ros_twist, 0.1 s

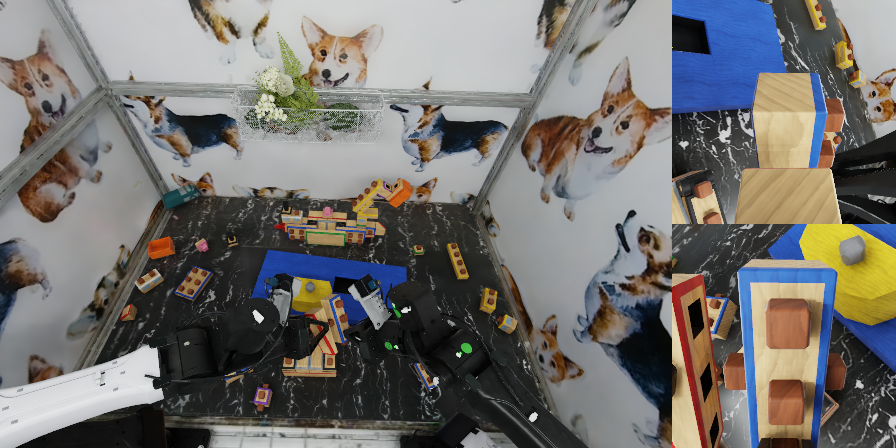R 187 -90 192, 30 70 -64, 68 -63 -37, 13. L 186 -21 220, 47 -70 -54, -29 -70 65, 31. Camera -49 -51 803, 65 0 -76, 2 -100 2

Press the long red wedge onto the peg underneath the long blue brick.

right_twist: {linear: {x: 0.000, y: 0.000, z: 0.000}, angular: {x: 0.00, y: 0.00, z: 0.00}}
right_gripper: {position: 0.000}
left_twist: {linear: {x: 0.000, y: 0.000, z: 0.000}, angular: {x: 0.00, y: 0.00, z: 0.00}}
left_gripper: {position: 0.000}
